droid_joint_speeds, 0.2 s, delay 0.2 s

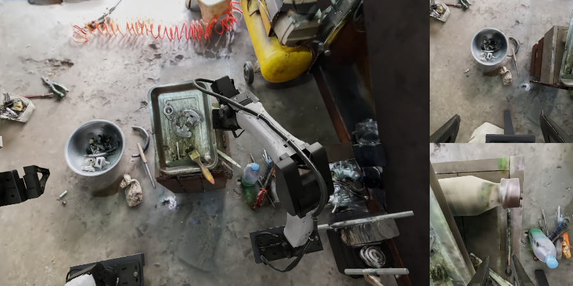R joints 17 117 90 -49 -2 24, 424 -149 395, 23 13 -97, -10 -98 -15, 23. L joints 13 77 99 -85 6 12, 275 338 643, 48 1 -88, 0 -100 -1, 92. Camera 109 -66 1156, 31 -6 -95, -18 -98 0

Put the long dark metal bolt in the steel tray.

[0.00, 0.03, -0.09, 0.11, 0.00, 0.00, 0.74, 0.00, 0.00, 0.00, 0.00, 0.00, 0.00, 0.00]
